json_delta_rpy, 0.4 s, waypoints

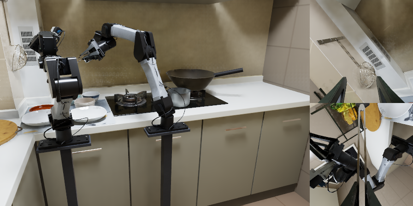R 238 121 332, -46 83 -33, -28 -49 -83, 17. L 287 306 403, 91 26 31, 40 -68 -61, 55. Camera -940 131 467, 90 -29 -32, -30 -95 0

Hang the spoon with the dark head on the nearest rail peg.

{"right": {"position": {"x": 0.1, "y": 0.1, "z": 0.2}, "rotation": {"roll": 0.1, "pitch": -0.1, "yaw": 0.0}, "grip": 0.00}, "left": {"position": {"x": -81.1, "y": -79.3, "z": -95.1}, "rotation": {"roll": 12.2, "pitch": 14.2, "yaw": -23.4}, "grip": 0.61}}
